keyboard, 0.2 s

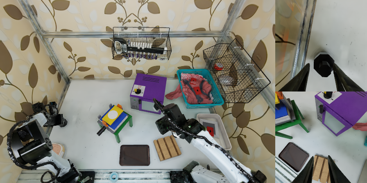R 109 712 364, -34 78 53, 84 0 54, 32. L -532 856 450, -8 90 43, 99 1 17, 56. Camera 907, -1 78 63, 100 1 0

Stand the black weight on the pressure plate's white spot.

L> x1
